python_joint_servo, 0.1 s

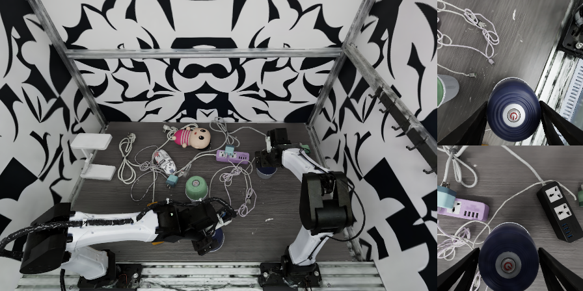R joints 4 99 67 -29 0 0, 421 -280 99, 48 3 -88, 5 -100 0, 90. L joints -73 86 55 -30 -2 -4, 113 -34 106, 18 -43 -89, -92 -39 0, 80. Camera -124 -55 883, 63 -1 -78, -1 -100 1
right.servo_j([0.073, 1.736, 1.171, -0.510, 0.005, 0.006])
right.gripper.move(0.090)
left.servo_j([-1.270, 1.508, 0.961, -0.526, -0.042, -0.077])
left.gripper.move(0.080)

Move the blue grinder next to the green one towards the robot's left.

left.servo_j([-1.274, 1.503, 0.952, -0.501, -0.054, -0.091])
left.gripper.move(0.068)
